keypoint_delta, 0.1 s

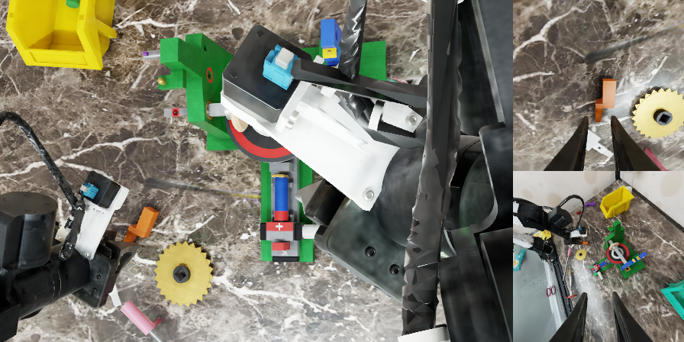R -74 366 25, -68 71 15, 46 26 85, 33. L -407 662 -38, 12 96 23, 89 0 -46, 31. Camera 692, -31 95 8, 95 32 0

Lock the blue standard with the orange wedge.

R500500500498499496502501504 L501506501503500499495500503
